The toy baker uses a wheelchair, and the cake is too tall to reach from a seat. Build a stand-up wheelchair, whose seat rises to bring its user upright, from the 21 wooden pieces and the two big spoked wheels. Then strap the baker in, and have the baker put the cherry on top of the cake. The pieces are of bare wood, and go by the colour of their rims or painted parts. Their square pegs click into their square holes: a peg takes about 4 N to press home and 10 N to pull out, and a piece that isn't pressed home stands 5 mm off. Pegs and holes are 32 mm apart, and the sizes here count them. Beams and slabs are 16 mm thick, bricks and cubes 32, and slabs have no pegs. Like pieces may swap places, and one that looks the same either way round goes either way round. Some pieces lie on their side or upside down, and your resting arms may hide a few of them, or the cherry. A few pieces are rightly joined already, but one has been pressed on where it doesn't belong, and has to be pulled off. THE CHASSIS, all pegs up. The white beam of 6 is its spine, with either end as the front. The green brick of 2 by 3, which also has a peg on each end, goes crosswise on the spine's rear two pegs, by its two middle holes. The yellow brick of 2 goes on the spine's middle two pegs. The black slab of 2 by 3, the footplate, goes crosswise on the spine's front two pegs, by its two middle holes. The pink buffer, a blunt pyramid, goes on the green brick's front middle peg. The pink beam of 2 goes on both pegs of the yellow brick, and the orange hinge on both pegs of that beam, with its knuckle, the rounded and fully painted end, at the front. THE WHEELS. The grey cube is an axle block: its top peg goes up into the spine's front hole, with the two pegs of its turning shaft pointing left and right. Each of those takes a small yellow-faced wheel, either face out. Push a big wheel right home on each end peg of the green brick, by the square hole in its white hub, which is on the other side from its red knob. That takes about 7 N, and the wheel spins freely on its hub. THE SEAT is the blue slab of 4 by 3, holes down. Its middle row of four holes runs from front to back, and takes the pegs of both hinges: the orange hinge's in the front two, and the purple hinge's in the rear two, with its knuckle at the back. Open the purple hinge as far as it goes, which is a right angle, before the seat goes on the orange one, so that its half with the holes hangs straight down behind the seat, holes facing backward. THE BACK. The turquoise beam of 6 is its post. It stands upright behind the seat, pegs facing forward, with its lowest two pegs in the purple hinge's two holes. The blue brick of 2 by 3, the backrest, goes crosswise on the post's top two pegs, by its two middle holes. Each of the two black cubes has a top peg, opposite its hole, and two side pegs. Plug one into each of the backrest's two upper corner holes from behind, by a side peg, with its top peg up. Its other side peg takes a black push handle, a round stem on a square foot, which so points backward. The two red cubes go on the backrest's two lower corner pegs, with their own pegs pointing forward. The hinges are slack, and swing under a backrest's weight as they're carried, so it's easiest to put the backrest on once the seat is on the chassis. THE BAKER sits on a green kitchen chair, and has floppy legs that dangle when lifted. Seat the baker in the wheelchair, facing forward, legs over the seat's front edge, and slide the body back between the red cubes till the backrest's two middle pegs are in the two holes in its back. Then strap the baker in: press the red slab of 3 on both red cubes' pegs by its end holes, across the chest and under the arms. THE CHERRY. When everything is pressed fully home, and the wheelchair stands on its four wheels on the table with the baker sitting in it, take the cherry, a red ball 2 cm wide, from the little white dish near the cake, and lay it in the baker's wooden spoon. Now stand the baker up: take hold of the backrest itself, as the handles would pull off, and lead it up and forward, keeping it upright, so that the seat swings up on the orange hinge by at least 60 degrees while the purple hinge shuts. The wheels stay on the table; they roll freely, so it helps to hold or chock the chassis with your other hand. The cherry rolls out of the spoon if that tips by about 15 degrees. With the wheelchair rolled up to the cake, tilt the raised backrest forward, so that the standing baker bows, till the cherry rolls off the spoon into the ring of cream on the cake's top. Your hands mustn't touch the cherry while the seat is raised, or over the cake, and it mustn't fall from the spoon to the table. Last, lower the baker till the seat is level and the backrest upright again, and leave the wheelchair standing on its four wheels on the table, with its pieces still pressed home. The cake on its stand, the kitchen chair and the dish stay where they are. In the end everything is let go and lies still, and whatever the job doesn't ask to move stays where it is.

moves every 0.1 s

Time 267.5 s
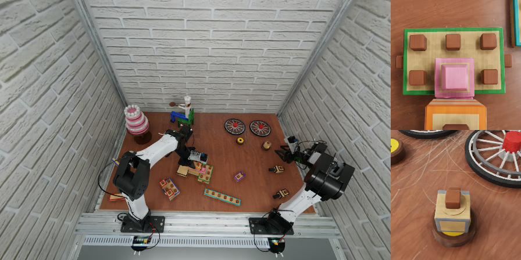C551 R631699377452550572583500556050 L508694346548587486467502405031

L499503501
L499503501
L499503501
L499503500
L499503500
L499503500
L499503500
L499503500
L499502500
L499502501
L499502501
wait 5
L499503501
L499503501
L498504501
L498505500
